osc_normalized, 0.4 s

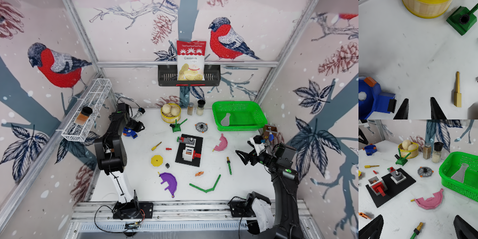R 249 -277 224, 76 52 -38, 57 -82 0, 93. L 461 315 126, 39 -35 -85, -55 -83 9, 26. Camera -127 74 901, 65 -1 -76, -1 -100 1

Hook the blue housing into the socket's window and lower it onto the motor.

[0.001, -0.001, 0.010, 0.000, -0.002, 0.004, -1.00, 0.042, 0.214, -0.158, 0.038, 0.018, 0.211, 0.46]
